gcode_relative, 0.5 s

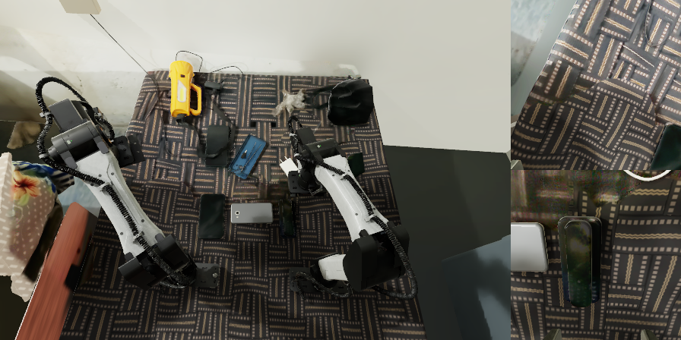R 225 -134 165, 6 0 -100, 6 -100 0, 46. L 229 364 313, 43 19 -88, 42 -91 2, 94. Camera -132 13 932, 49 0 -87, 4 -100 2

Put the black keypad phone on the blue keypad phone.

M2
